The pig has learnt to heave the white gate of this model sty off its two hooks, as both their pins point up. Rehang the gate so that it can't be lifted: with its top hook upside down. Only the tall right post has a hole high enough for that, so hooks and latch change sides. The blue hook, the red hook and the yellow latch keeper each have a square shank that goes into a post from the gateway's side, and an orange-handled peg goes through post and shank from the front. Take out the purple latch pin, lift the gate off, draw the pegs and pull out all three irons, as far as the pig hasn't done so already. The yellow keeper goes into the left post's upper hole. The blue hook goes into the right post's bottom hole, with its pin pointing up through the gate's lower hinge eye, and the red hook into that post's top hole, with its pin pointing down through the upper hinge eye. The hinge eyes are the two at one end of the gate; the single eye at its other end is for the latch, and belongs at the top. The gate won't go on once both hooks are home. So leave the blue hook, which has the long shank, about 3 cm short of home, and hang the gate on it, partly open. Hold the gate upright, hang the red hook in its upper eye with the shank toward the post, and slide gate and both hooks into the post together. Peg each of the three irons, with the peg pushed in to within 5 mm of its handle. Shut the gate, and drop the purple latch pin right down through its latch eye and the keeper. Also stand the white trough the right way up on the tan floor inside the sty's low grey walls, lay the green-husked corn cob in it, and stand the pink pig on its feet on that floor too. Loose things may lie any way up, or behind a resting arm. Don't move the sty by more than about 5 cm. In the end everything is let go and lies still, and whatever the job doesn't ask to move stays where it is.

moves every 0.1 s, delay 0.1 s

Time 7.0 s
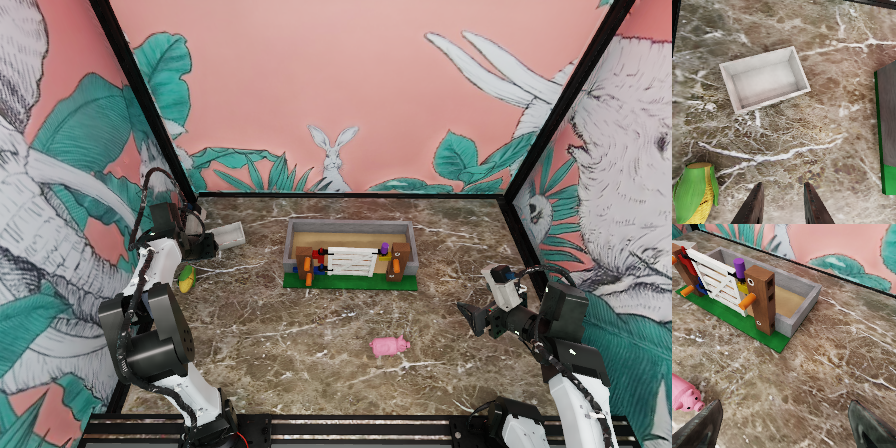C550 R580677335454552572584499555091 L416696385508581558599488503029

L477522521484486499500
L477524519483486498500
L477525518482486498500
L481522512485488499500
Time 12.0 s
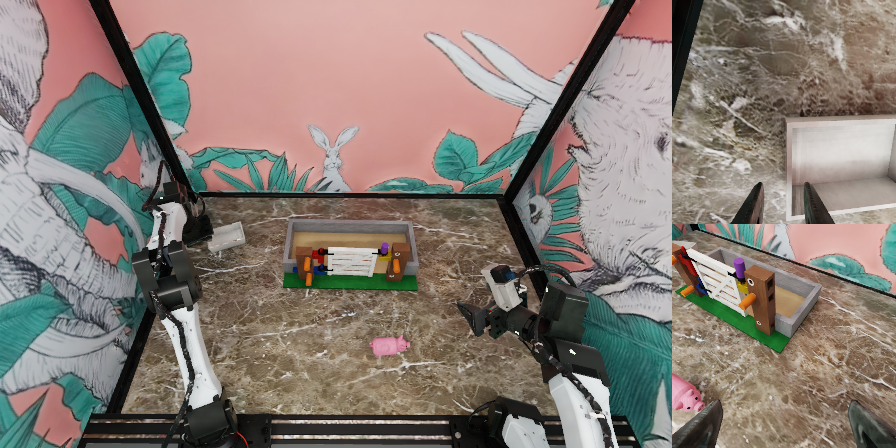C550 R580677335454552572584499555091 L401718404499595531594490533029

L501502509503500501500
L501504509
L501508508
L501508507
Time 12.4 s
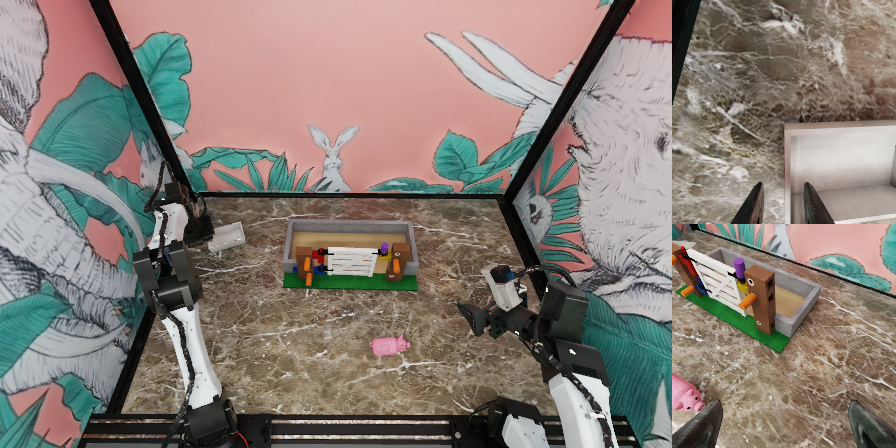C550 R580677335454552572584499555091 L401719405499595532594490533029

L501508508
L501506509
L501505508
L501505508
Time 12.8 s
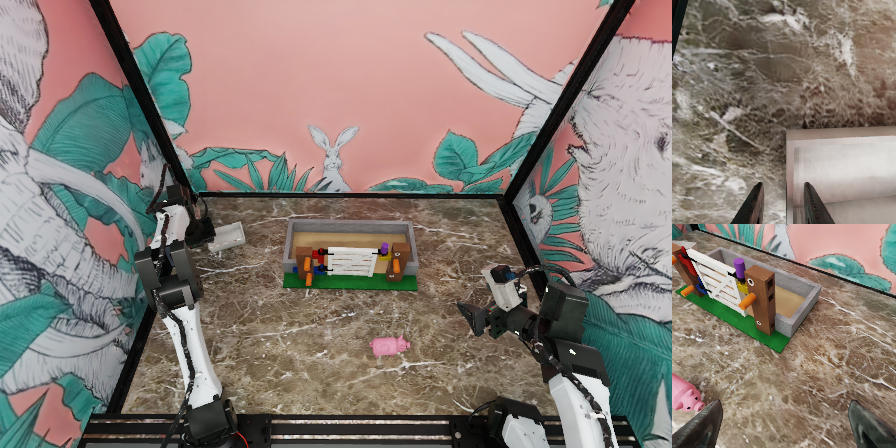C550 R580677335454552572584499555091 L401722406499595532594490533029

L501503508
L501502507
L502501506
L502499506
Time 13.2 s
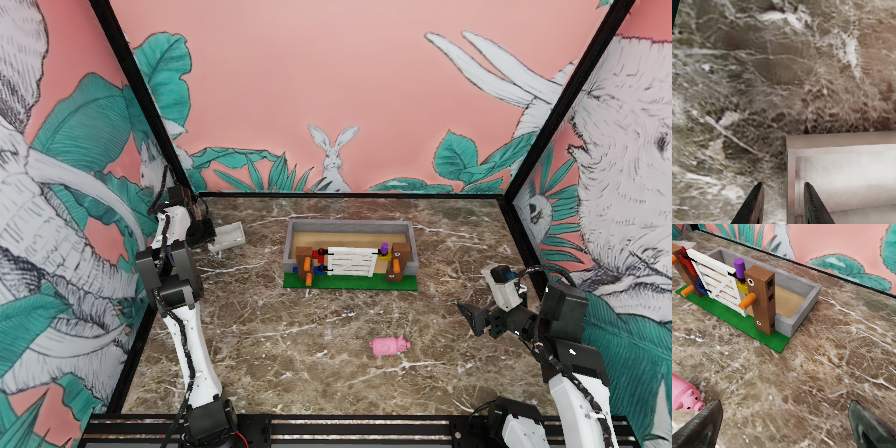C550 R580677335454552572584499555091 L401723406499595532594490533029

L502499506
L502499505
L501500505
L501500505
L501499505
L501500505
L501500505
L501499505
L501500505
L501500505
L501499505
L501499505
L501500505
L501499505
L501499505
L501500505
L501500505
L501499505
L501499505
L501500505
L501500505
L501500505
L501499505502501501471
L501499505502501501471
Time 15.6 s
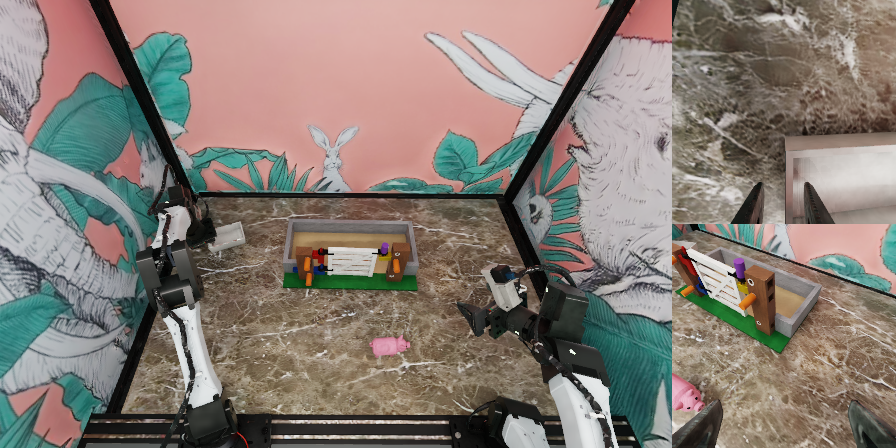C550 R580677335454552572584499555091 L401723407499594533594490533010

L501500504502501501490
L501500503
L501500503
L501500503
